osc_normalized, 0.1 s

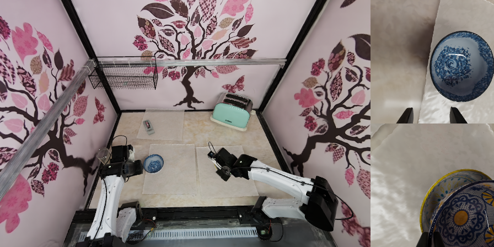R 207 -146 97, 39 5 -92, 68 -69 25, 5. L 211 304 128, 45 -13 -89, 14 -97 21, 38. Camera -126 69 880, 65 -2 -76, -3 -100 1

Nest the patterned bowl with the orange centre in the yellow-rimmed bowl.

[-0.001, 0.000, -0.024, 0.000, 0.000, 0.000, 1.00, 0.000, 0.000, 0.000, 0.000, 0.000, 0.000, 0.20]
